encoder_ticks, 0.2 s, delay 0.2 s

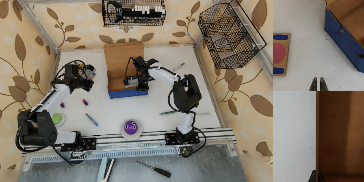R joints 32 109 86 -60 -14 -60, 303 -64 87, -4 28 -96, 100 6 -2, 3. L joints -5 80 53 -28 16 24, 351 227 126, 52 -32 -79, -55 -83 -2, 6. Camera -141 -33 889, 48 -2 -88, -6 -100 -1
2416,3291,3031,1366,1886,1365,3,1994,2956,2657,1725,2234,2319,6

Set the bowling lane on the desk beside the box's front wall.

2420,3272,3008,1400,1891,1381,0,2091,3115,2849,1621,2293,2436,9
